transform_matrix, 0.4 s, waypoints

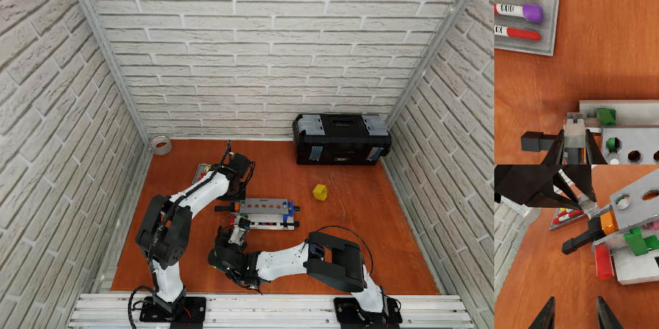R 238 154 71, 88 28 -38, 3 -83 -56, 38. L 367 132 93, 33 -1 -95, -2 -100 0, 19. Camera -118 80 895, 62 0 -78, 0 -100 1
right matrix: 0.472 0.027 0.881 0.238 -0.485 -0.827 0.285 0.154 0.736 -0.562 -0.377 0.071; gripper: 0.038
left matrix: 0.945 -0.019 0.326 0.367 -0.017 -1.000 -0.011 0.132 0.326 0.005 -0.945 0.093; gripper: 0.019

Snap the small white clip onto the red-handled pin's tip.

right matrix: 0.472 0.027 0.881 0.238 -0.486 -0.826 0.285 0.154 0.736 -0.562 -0.377 0.072
left matrix: 0.964 -0.029 0.263 0.355 -0.032 -0.999 0.007 0.137 0.263 -0.015 -0.965 0.074; gripper: 0.000
